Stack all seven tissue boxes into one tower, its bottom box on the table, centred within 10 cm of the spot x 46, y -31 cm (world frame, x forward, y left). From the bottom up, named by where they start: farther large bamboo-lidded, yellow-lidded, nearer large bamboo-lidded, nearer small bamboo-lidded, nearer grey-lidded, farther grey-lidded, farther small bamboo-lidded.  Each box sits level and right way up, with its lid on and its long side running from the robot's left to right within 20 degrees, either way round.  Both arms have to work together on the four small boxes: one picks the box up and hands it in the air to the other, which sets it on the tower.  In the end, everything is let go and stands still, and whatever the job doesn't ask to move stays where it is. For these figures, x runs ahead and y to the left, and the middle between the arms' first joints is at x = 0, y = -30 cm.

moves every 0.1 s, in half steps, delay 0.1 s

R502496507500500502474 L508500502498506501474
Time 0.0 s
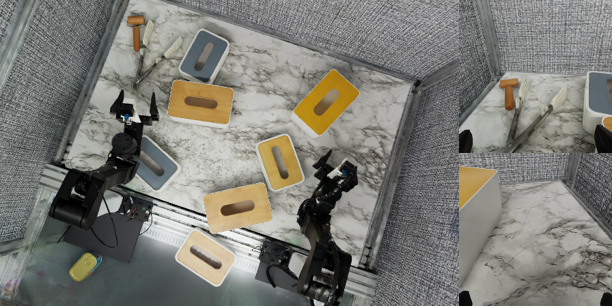C585 R600779272554532578583497444094 L432762323507503600600504492094

R503494513497502503474 L517500504495510505474
R506488524495504505486 L535504507489522512487
R510478535494506507500 L551502509486532515500
R512470542493508511500 L565500510482542520500
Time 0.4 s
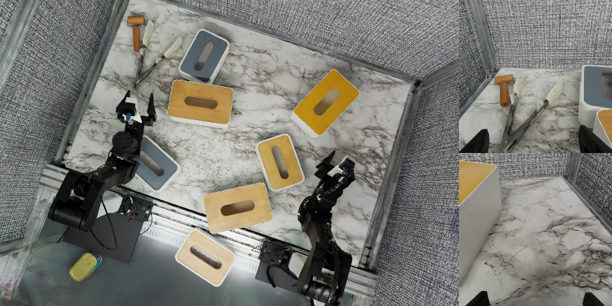C585 R600779274553535577583497444069 L434763323513507599599506487069

R512466544491510512500 L570506507480548524500
R509462548488512514500 L571510504477550525500
R504462550488512514500 L568512499477550525500
R499468551488512514500 L566512492478548523500
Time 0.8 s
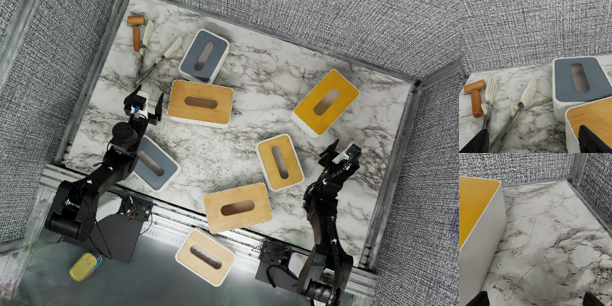C585 R602773283553540575582499442069 L444762325532517593593513466069

R496480548484512513500 L563512489478548523500
R492496548480512514500 L562510485478548523500
R488502548480512514500 L560508482478548523500
R486502548481512512500 L557508477480548522500
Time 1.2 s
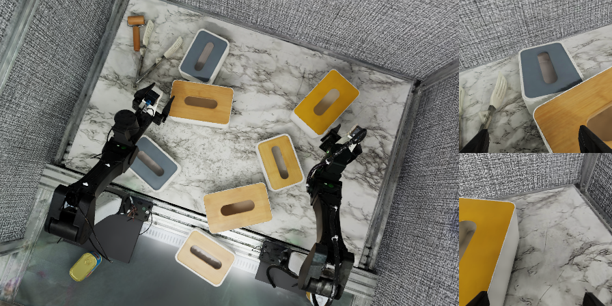C585 R600767294552546571580501441069 L453763325549530582581518445069

R484504547481512512500 L554510474478548521500
R482506547481512512500 L553514470478548521500
R482506545483512510500 L554518466476550521500
R481506543483512510500 L553522462476550521500
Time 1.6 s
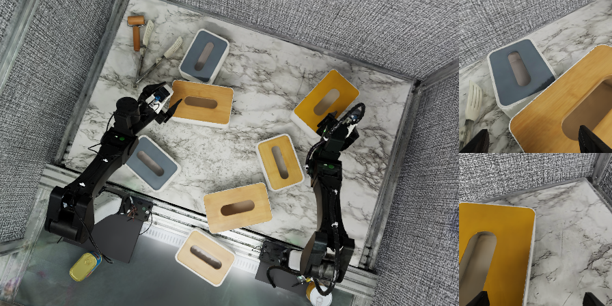C585 R597766304551554567579501439069 L460762324561541568566520428069

R481508541483512508500 L552524459476552521500
R480508540483512508500 L551520455477552519500
R480508538483512508500 L547518452475552518500
R479510536484512506500 L546518450475552516500
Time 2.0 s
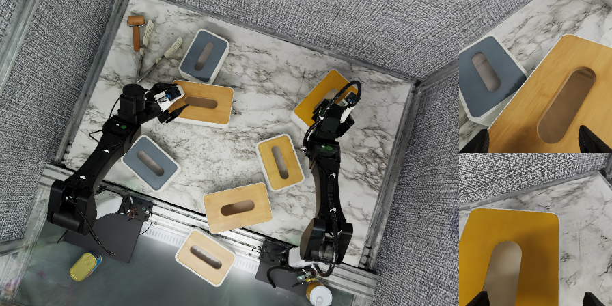C585 R593766314549561562578501437069 L467764321569553549547518414069

R479512534484512506500 L544518447475552516500
R478516531484510506500 L541522444475554516500
R478518531484510506500 L539520442476554514500
R478522530486510505500 L535522443476552513500
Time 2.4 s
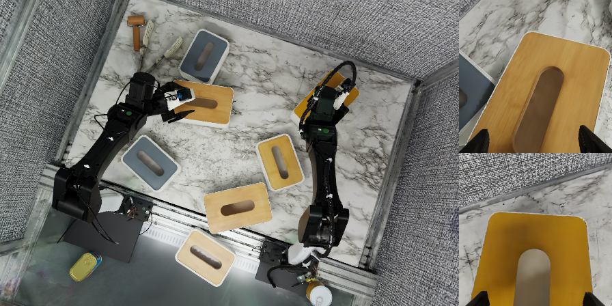C585 R589766322548566557577500436069 L473765317572563527525513404069

R482522524486510505500 L530522446479548511500
R486520515489510503500 L522518452479540509500
R491516512491510502500 L519514457482532506500
R494512509492508500500 L518510463484528504500
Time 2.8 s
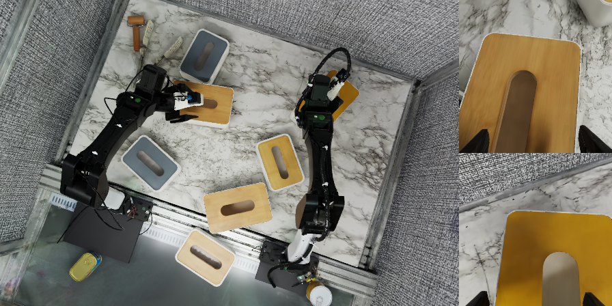C585 R585769328546571553575500434069 L478769313571570506503506400069

R493510511494508499500 L519506468487524503500
R494510509494506499500 L517506473487522501500
R497510505497506497500 L514502477488516499500
R497508505497506497500 L513502481488514499500
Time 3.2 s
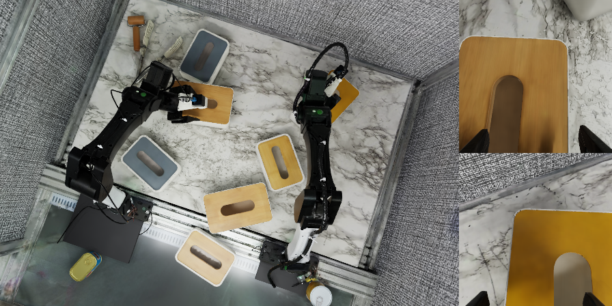C585 R583770330546572552575500434069 L480770311569572499495504400069

R498506510499506498500 L517502484488514497500
R497504512499506498500 L518500484490514498500
R498502508499506498500 L515500483490512498500
R500502502499506496500 L511496482490508498500
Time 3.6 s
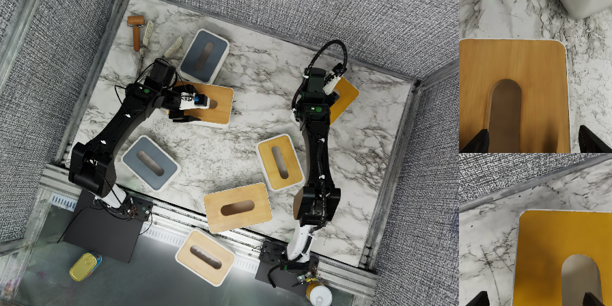C585 R583771331545573551575500433069 L481771311568573496491503400069

R502502499499504496500 L508494484491506496500
R502502499499504496500 L508494484491506496500
R502502499499504496500 L508496485491506496500
R502504499499504496500 L507496487493504496500
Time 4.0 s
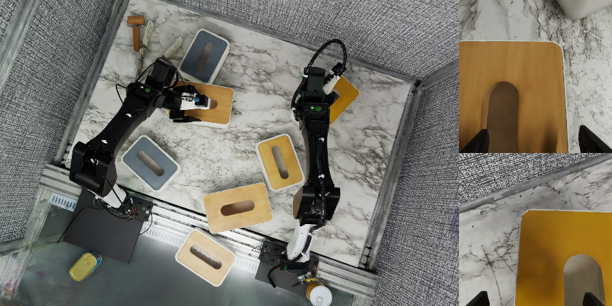C585 R582771331546573551574500433069 L481771311568573494489501401069

R502504499 L504498491495504497500
R502504500 L501498494
R502504500
hold
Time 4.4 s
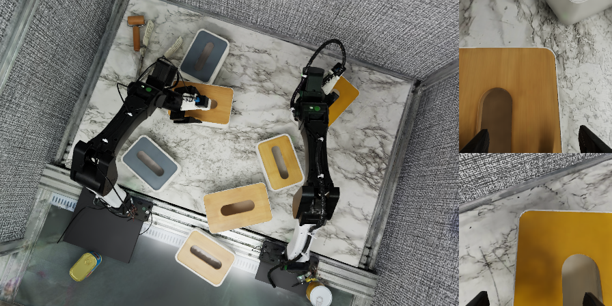C585 R583771331547572550574499432069 L482771309570571491487499401069

hold
R500494502
R500494502
hold
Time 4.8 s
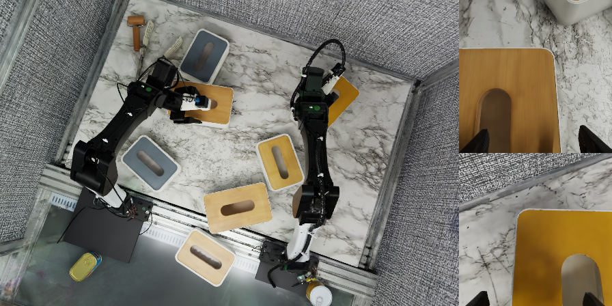C585 R583771331548572550573498432069 L482771309570571490487499401069

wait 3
L502514499
L505528495501500502500
L506544493
L506558491
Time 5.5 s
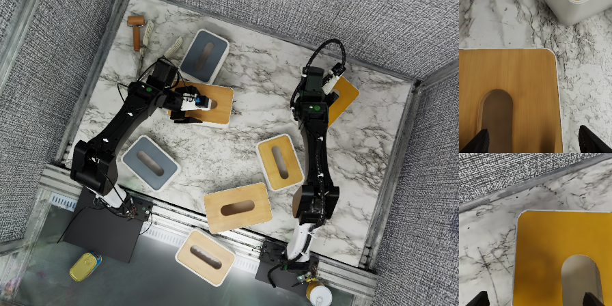C585 R583771331548572550573498432069 L483771309570571490487500401069

L503562495
L500558500
L500550502
L498542501
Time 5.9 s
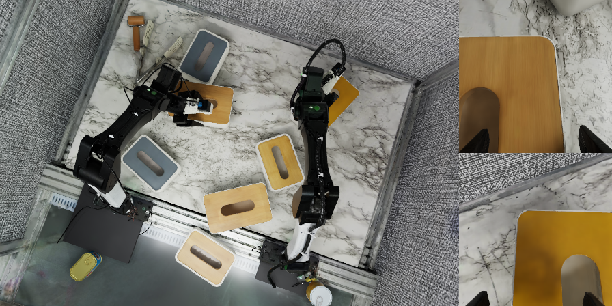C585 R583771331548572550573498432069 L483779308569571489485499401069

L498530501
L498522500
L496516499
L495516497501496504500
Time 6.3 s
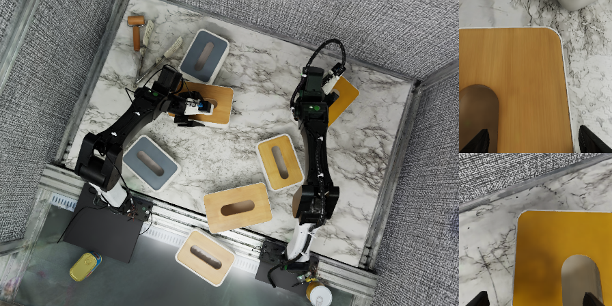C585 R583771331548572550573498432069 L484782309570571490485501401069

L495516495499496506500
L493516494499496506500
L495510497499496506463
L494508499499496504463
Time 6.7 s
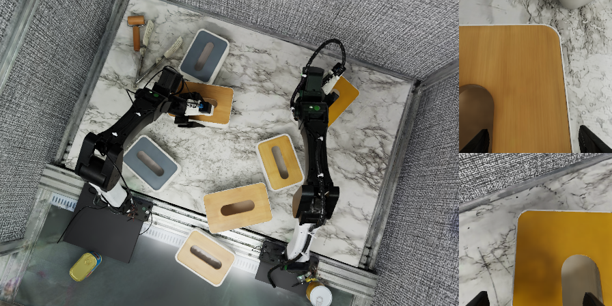C585 R583771331548572550573498432069 L484783308569571490486500401060

L496502499500498502481
L496502499500498502483
L497502497500498502483
L496502499500498502483
L492480492
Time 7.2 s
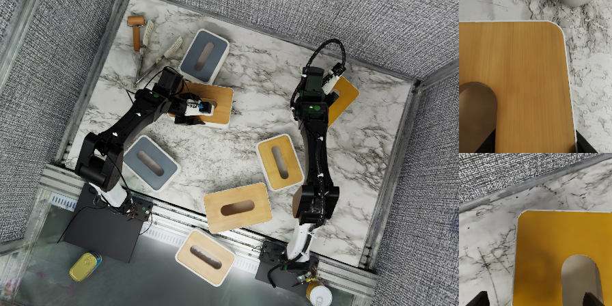C585 R583771331548572550573498432069 L484784309569572491487500401051

L489458485
L487434478
L485412469
L493418478
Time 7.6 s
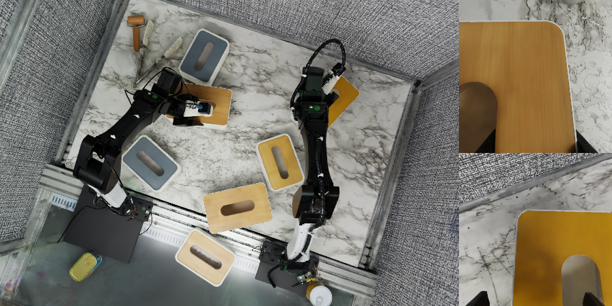C585 R583771331548572550573498432069 L481782306567574490489497401051

L504428491506504491490
L516438504512506486490
L520442511514506485490
L523442516517506484490
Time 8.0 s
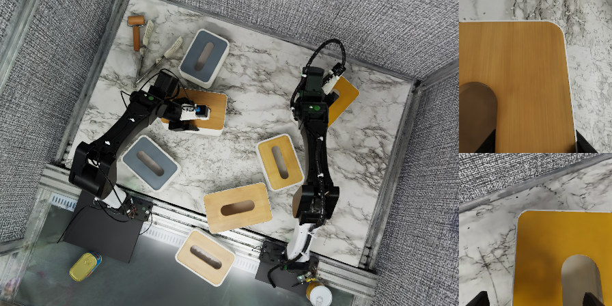C585 R583771331548572550573498432069 L478780302563577487490491401051

L525440517517508482490
L540434514512498485490
L555434510507490487490
L574442502501482490490
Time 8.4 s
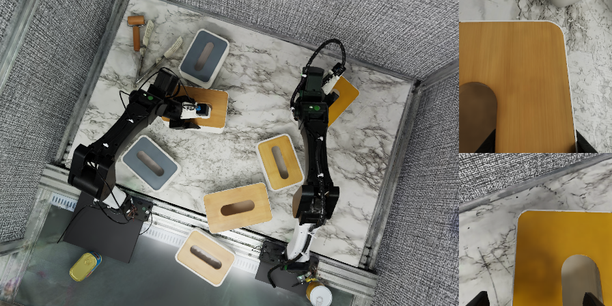C585 R583771331548572550573498432069 L481775303565576490490496401051

L584454501498478493490
L582462508497474495490
L584472519503478497490
L588480528505482495490
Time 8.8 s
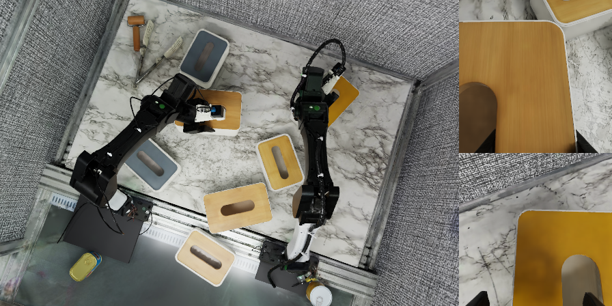C585 R583771331548572550573498432069 L493769299567574492496493400051

L594492534507488496490
L578508534505490497490
L569528536504496499490
L561534536506500500490
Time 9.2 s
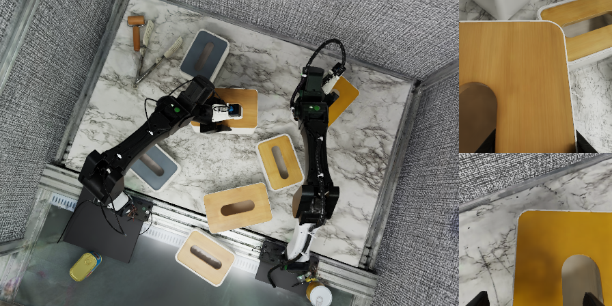C585 R583771331548572550573498432069 L506765300569573494498494400051

L561532536509504498490
L555528535511504497490
L550522529511504497490
L539516526511504497490
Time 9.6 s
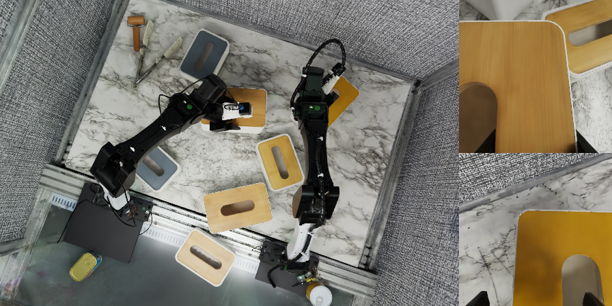C585 R583771331548572550573498432069 L513769301568573492496493400051

L533518531511502497490
L529520532509502496490
L529524532509502496490
L530524530511504497490
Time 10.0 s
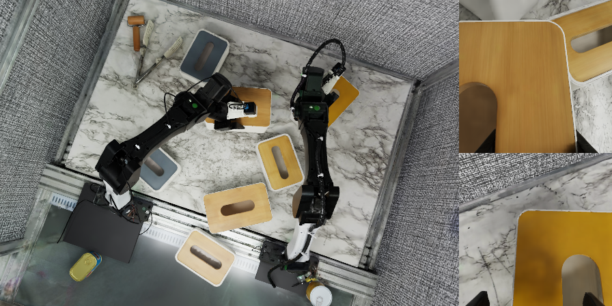C585 R583771331548572550573498432069 L516769303568573492495494400051

L530522528511504497490
L532520527511504497490
L529518526511504497490
L521516522509504496490
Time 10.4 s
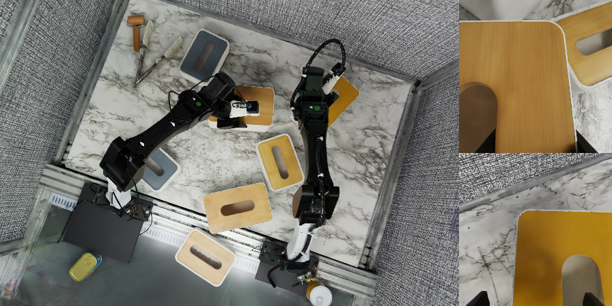C585 R583771331548572550573498432069 L518771304568573491494494400051

L517516521509502496490
L515516520509502496490
L515516522509502496490
L515516522509502496490
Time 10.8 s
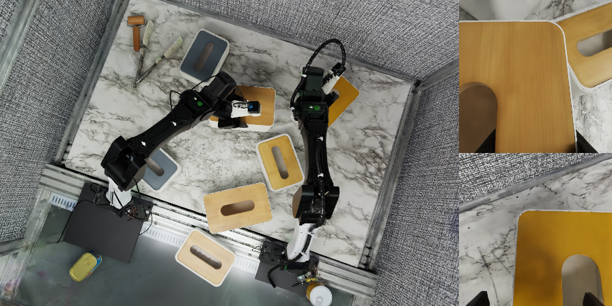C585 R583771331548572550573498432069 L519771304568573491493495400051

L514512520507500498490
L509506515507500498490
L505498512
L502494507
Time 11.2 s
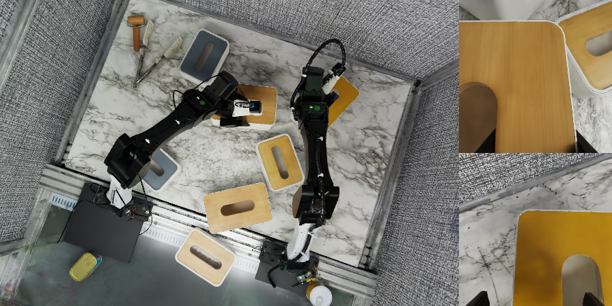C585 R583771331548572550573498432069 L521774306568573492492497400051

L501496504
hold
hold
hold
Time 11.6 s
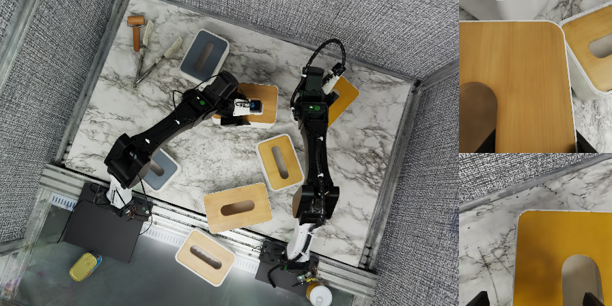C585 R583771331548572550573498432069 L521773307569572494492499400051

hold
R499514496
R498528493
R496544491
R497552489
R497544495 L499514496499500498490
R496538501 L501528494499500496490
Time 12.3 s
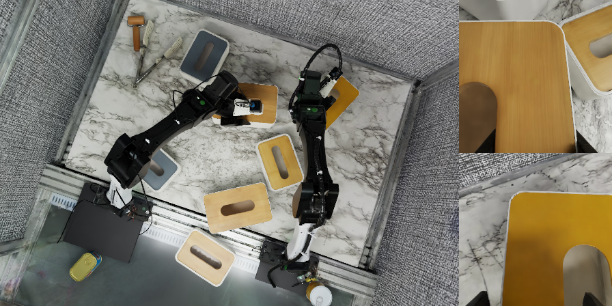C585 R583779330548574548573497432069 L521773307569572494492499400051

R497532503 L502544492500500494490
R497532503 L501554490498502493490
R496526501 L500554492497500495490
R496522499 L502548492497500495490
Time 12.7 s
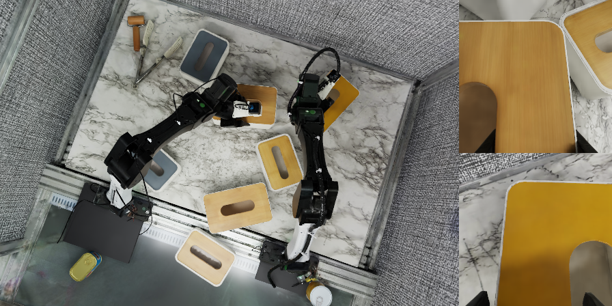C585 R583782330548572550573498432069 L521778306570571495492501400051

R497520497 L504546493495502495490
R497522495 L502546492495500497490
R496522493 L501538490492500498490
R496524493 L499528487492502500490
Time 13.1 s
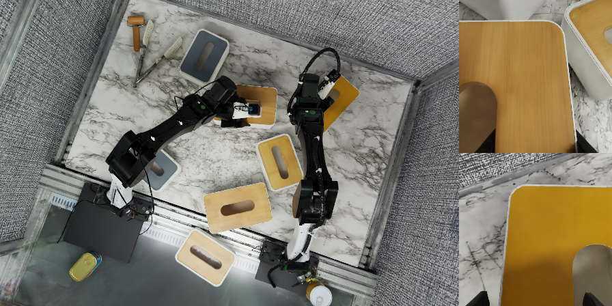C585 R583782331548571551573499432069 L522782307571570496492502400051

R498520493496502501463 L497522489492502500516
R499514496498502501463 L497522489492502500516
R500510498500502502481 L497522487492502500512
R500508498500502502485 L490530483488500505500
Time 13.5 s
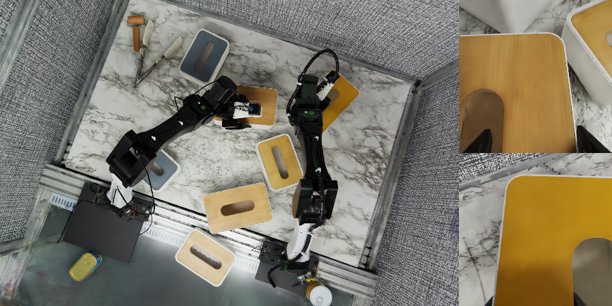C585 R582783330548572550573499432047 L523781308574567497491504400065

R500510498500502502485 L486534482487500509500
R500508498500502502485 L484536483489498510500
R500484500 L487520486489498510500
R501460502 L492502492491498510500
